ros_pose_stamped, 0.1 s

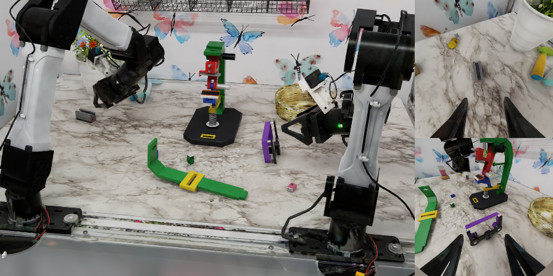R 296 -212 108, 48 81 -33, 86 -51 -1, 68. L 424 281 79, 41 62 -67, 86 -51 6, 54. Camera -722 -154 617, 87 12 -48, 14 -99 0
right_pose: {position: {x: 0.2964, y: -0.2122, z: 0.1083}, orientation: {x: -0.711, y: -0.401, z: -0.499, w: 0.292}}
right_gripper: {position: 0.0680}
left_pose: {position: {x: 0.4239, y: 0.2809, z: 0.0793}, orientation: {x: -0.788, y: -0.462, z: -0.365, w: 0.178}}
left_gripper: {position: 0.0545}

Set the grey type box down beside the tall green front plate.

right_pose: {position: {x: 0.2964, y: -0.2121, z: 0.1084}, orientation: {x: -0.711, y: -0.401, z: -0.499, w: 0.291}}
right_gripper: {position: 0.0678}
left_pose: {position: {x: 0.4227, y: 0.3003, z: 0.0636}, orientation: {x: -0.774, y: -0.497, z: -0.331, w: 0.210}}
left_gripper: {position: 0.0537}
